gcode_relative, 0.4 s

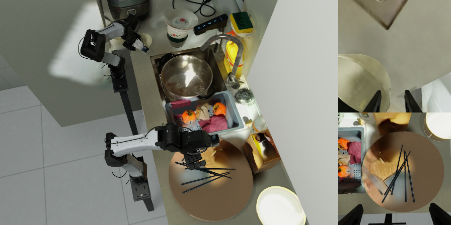R 273 -354 311, 47 -1 -88, -1 -100 1, 95. L 138 453 55, 23 19 -95, -75 -59 -30, 35. Camera 80 -708 1440, 9 44 -89, 97 -23 -1

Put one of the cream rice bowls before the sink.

T2 G91 G1 X-0.9 Y-0.8 Z-1.9 A-0.3 B0.2 C0.0 S34.2
